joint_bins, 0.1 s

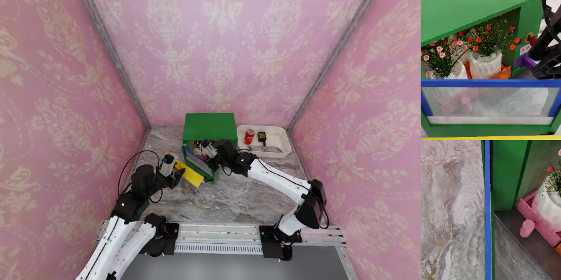R joints 52 93 83 -29 -2 -1, 292 69 247, 44 62 -65, 81 -59 -1, 27. L joints -19 33 46 -36 13 6, 217 191 290, 77 -52 -38, -56 -83 1, 50. Camera -100 40 889, 63 2 -78, 2 -100 0

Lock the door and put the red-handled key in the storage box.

124 119 120 129 130 129 77 128 128 128 128 128 128 104
